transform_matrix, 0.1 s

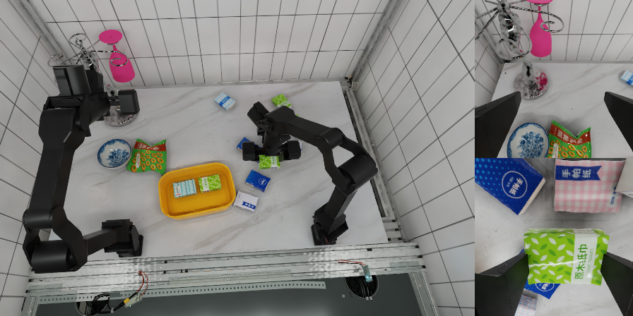R 255 -153 61, 1 0 -100, -2 -100 0, 63. L 350 306 306, 79 1 -62, 1 -100 -1, 86. Camera -169 -16 893, 47 -3 -88, -6 -100 0
right matrix: 1.000 -0.023 0.009 0.255 -0.023 -1.000 0.003 -0.153 0.009 -0.003 -1.000 0.061; gripper: 0.063
left matrix: 0.615 0.011 0.788 0.350 0.000 -1.000 0.015 0.306 0.788 -0.009 -0.615 0.306; gripper: 0.086

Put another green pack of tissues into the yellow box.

right matrix: 1.000 0.011 0.007 0.231 0.011 -1.000 0.011 -0.106 0.007 -0.010 -1.000 0.102; gripper: 0.057
left matrix: 0.615 0.011 0.788 0.350 -0.001 -1.000 0.014 0.306 0.788 -0.009 -0.615 0.306
